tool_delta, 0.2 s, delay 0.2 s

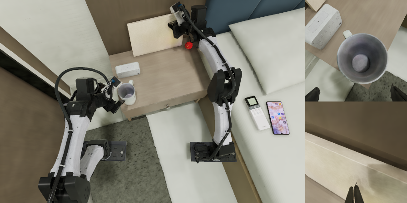R 92 686 656, -63 45 63, 71 2 70, 0. L -172 730 282, 43 76 50, 72 5 -69, 92. Camera 881, 0 95 33, 100 0 0

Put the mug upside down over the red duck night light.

R505503501499501500500 L500509501493506498501
